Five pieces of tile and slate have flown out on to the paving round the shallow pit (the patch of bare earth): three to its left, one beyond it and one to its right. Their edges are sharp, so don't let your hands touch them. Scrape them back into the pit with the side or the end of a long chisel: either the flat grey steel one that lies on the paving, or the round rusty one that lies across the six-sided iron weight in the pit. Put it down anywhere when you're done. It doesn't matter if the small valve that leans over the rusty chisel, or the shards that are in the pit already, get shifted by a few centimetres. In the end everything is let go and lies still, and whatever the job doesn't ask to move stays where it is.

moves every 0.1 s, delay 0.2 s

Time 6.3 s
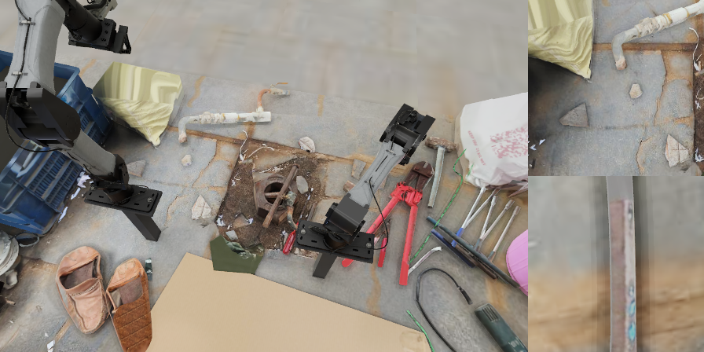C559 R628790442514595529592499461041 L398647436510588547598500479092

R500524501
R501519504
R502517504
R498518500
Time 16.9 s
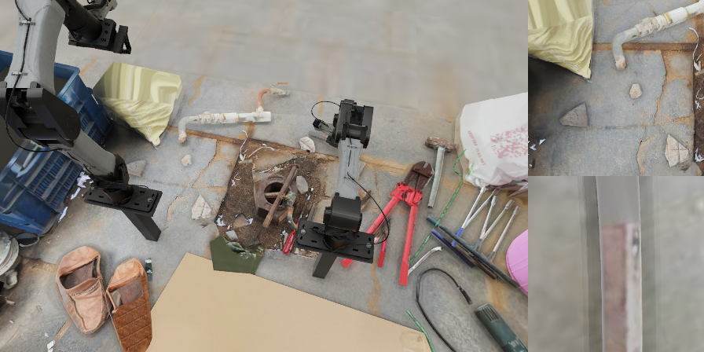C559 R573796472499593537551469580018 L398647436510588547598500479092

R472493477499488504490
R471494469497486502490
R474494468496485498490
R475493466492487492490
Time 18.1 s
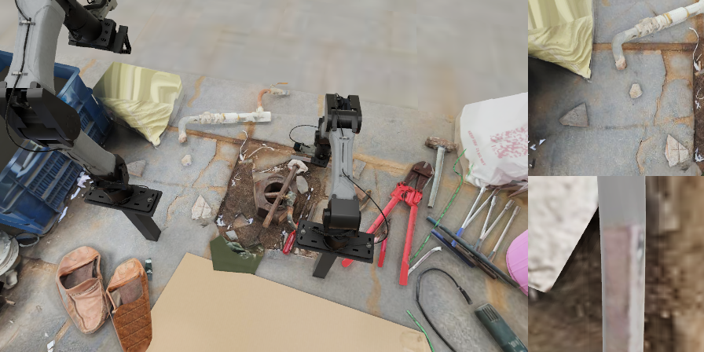C559 R554799445499598521533481592018 L398647436510588547598500479092

R527451523509510505490
R535471515506518506490
R536491503502522507490
R536497501501525508490
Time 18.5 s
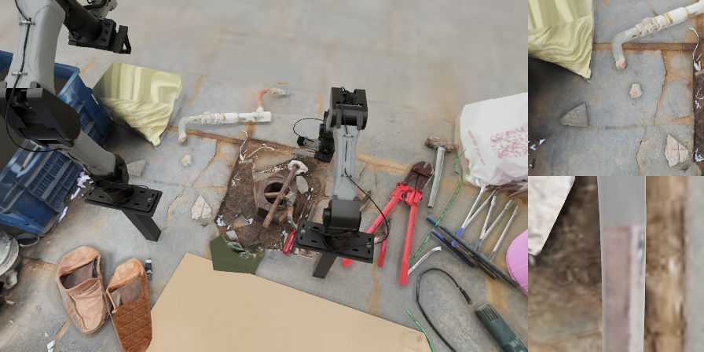C559 R560789448498597524539478589018 L398647436510588547598500479092

R535497505503526508490
R536498506503527508490
R536500503502527509490
R536502500502527509490
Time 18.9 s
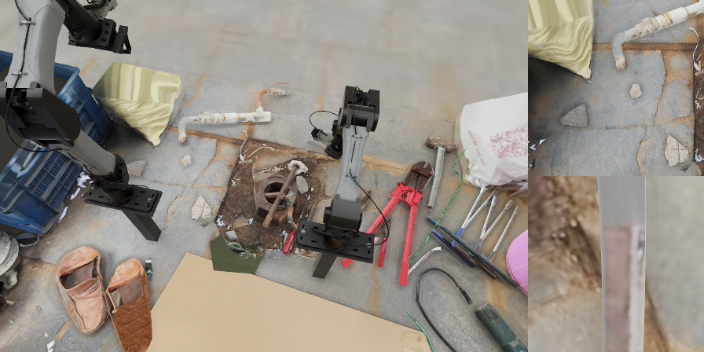C559 R572787450500596527561478576018 L398647436510588547598500479092

R535503500502527509490
R535502501502527509490
R535501503502527509490
R536500503503527508490
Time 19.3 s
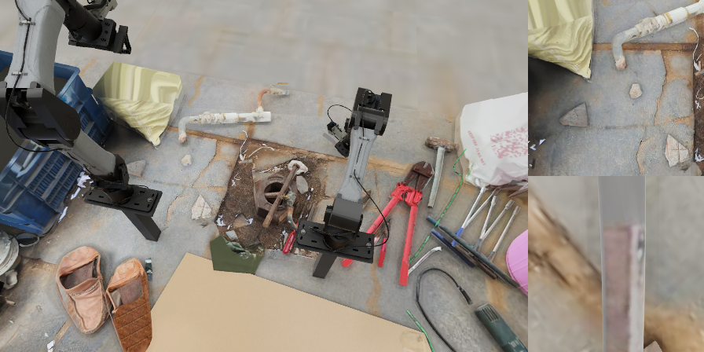C559 R584787452503596528580481556018 L398647436510588547598500479092

R537500504504528508490
R537501503503528508490
R537501502503528508490
R538501502503528508490
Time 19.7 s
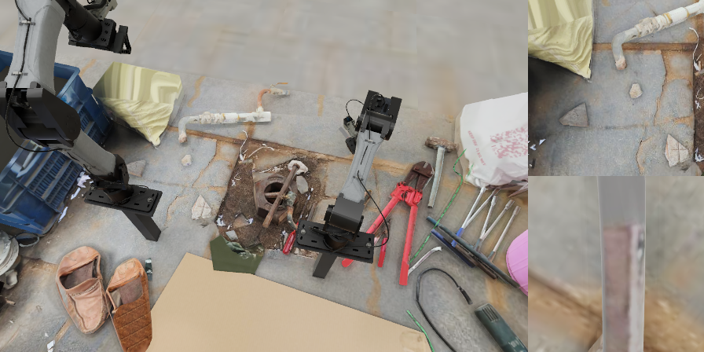C559 R595786454506595529593485532018 L398647436510588547598500479092

R539500502503528507490
R541500502503529506490
R543499501503529505490
R542502500502528505490
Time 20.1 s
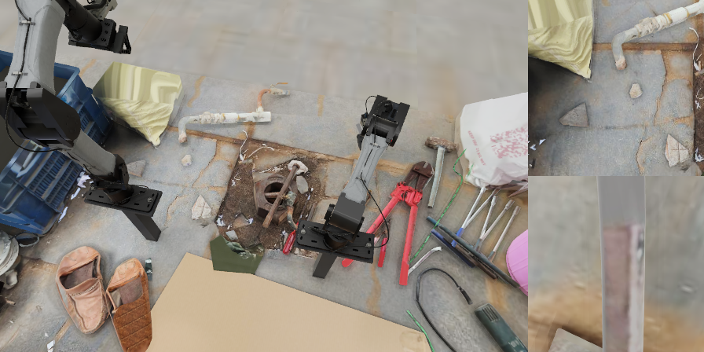C559 R608786456509595529600490502018 L398647436510588547598500479092

R540505499502526504490
R534507497502522503490
R522511496501515502490
R513514496501510501490
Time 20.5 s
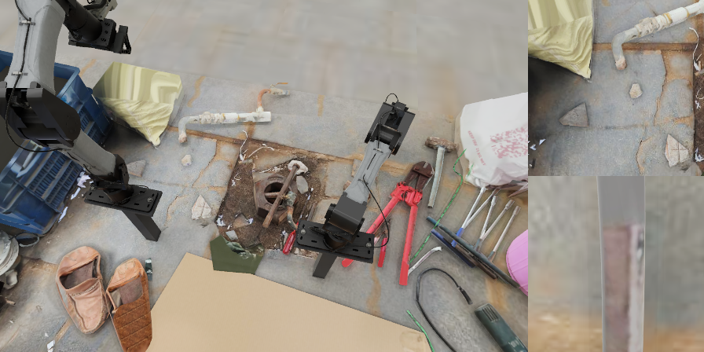C559 R617787456512595528598494480018 L398647436510588547598500479092

R509514497501506500490
R508513497500504500490
R506507501
R503501503
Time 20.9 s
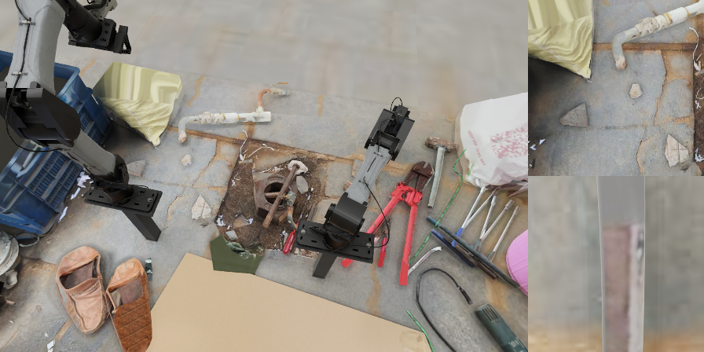C559 R619792456512596527596495474018 L398647436510588547598500479092

R500498504501500500490
R499497505
R501498504
R501499503
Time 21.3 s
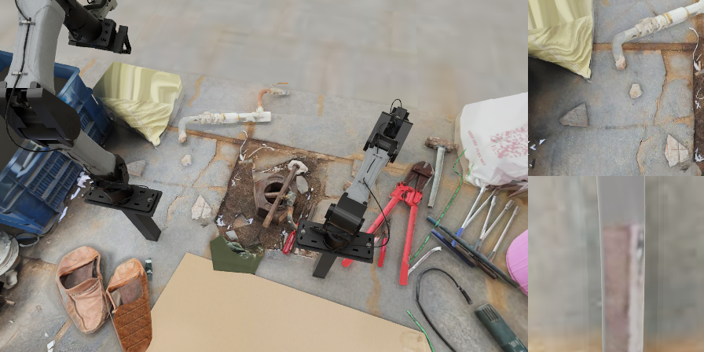C559 R619792456512596527596496473018 L398647436510588547598500479092

R500500502
hold
hold
R503492508503500496490
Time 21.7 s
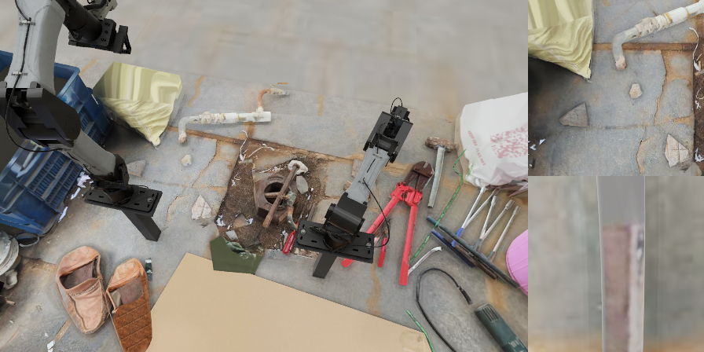C559 R619792456512595527596496473018 L398647436510588547598500479092

R505482515506500493490
R498496511504500490490
R489507503500500488490
R487508502499500488490
R485510500498501490490
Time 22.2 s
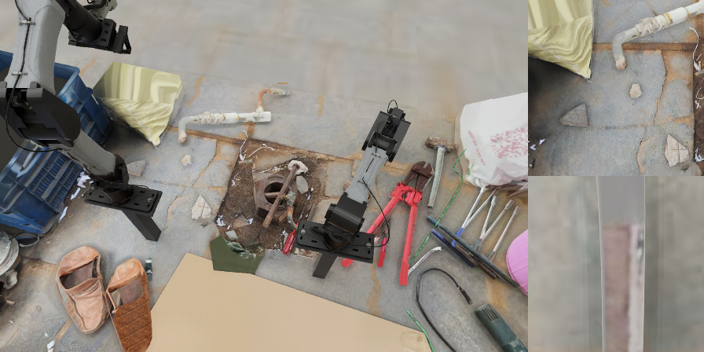C559 R617796458519594530596489473018 L398647436510588547598500479092

R484496506500501494490
R480484513502501498490
R467485515503500501490
R459484517503500502490
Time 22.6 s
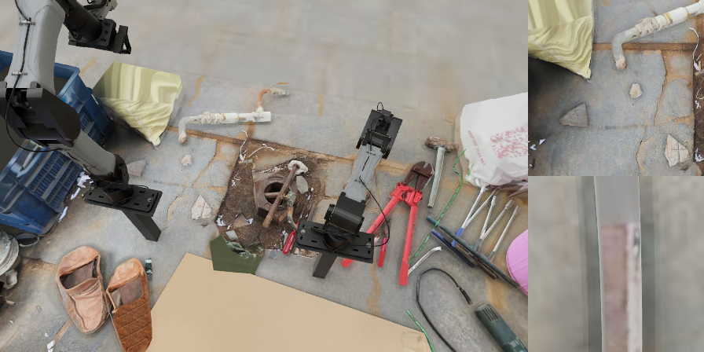C559 R615798458530591527594477475018 L398647436510588547598500479092

R456484517504500502490
R453484517504499502490
R455481517505500501490
R458479517506501501490
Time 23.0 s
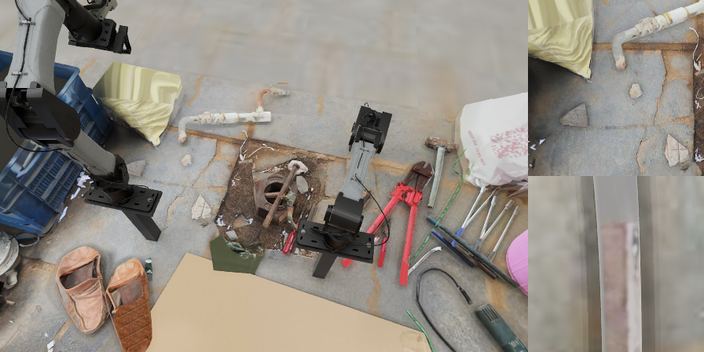C559 R598800460528592526595478478018 L398647436510588547598500479092

R460477519510501500490
R459476519513499499490
R458475518518498498490
R456476516522498498490
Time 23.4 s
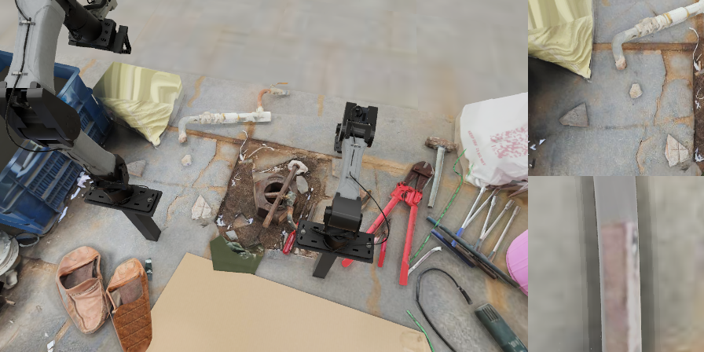C559 R585798463529589535595477479018 L398647436510588547598500479092

R453480513517498500490
R452485509509499502490
R462485511506500503490
R470482516507501502490
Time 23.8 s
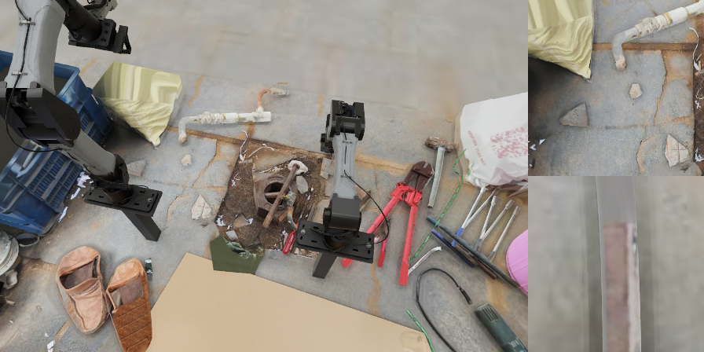C559 R572798465530583547595477480017 L398647436510588547598500479092

R485475511503502504490
R498469506500504505490
R501456505497502505490
R498441512497500504490
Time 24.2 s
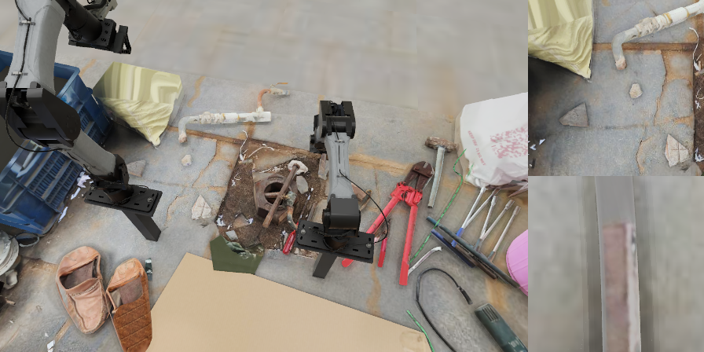C559 R563798462525587543596481482017 L398647436510588547598500479092

R487436518500496503490
R477438521503492502490
R463442515502488501490
R448447506500484501490
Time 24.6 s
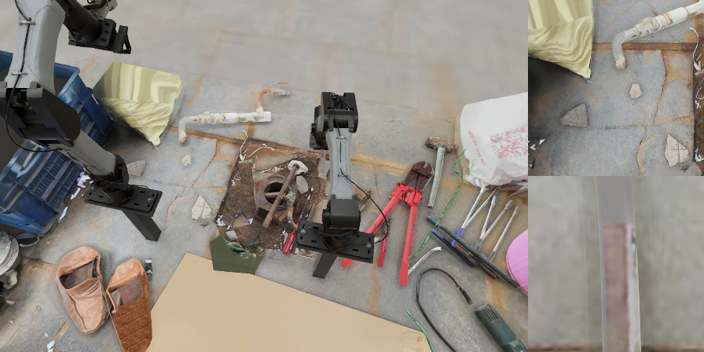C559 R560785464522590539597482486017 L398647436510588547598500479092

R446454502500483501490
R452457503501484502490
R459462503501485501490
R463465501502486500490
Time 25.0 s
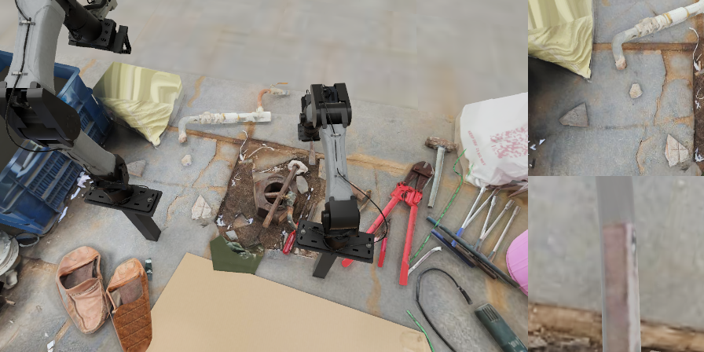C559 R543778463514591538599484501017 L398647436510588547598500479092

R462469499502485500490
R458471497502484500490
R456473498503484501490
R455474498504484501490
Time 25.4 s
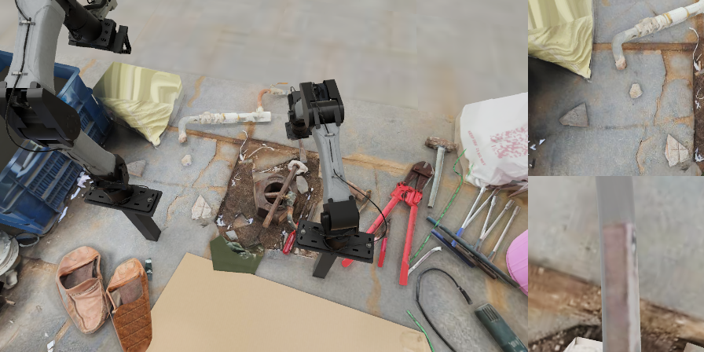C559 R531774462509592538598484514017 L398647436510588547598500479092

R457480497503484501490
R459485496503484501490
R462491495503485501490
R464497494502486500490
